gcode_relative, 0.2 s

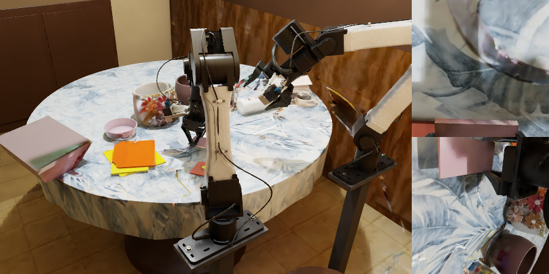R 249 -40 201, 53 45 -72, 54 46 70, 92. L 342 110 56, 6 6 -100, 60 -80 -2, 53. Camera -490 607 638, 73 -46 -51, -54 -84 0

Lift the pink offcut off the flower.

T1 G91 G1 X0.0 Y0.0 Z0.0 A0.0 B0.0 C0.0 S92.1
T2 G91 G1 X4.6 Y-5.1 Z-11.4 A0.2 B-0.4 C0.3 S47.1
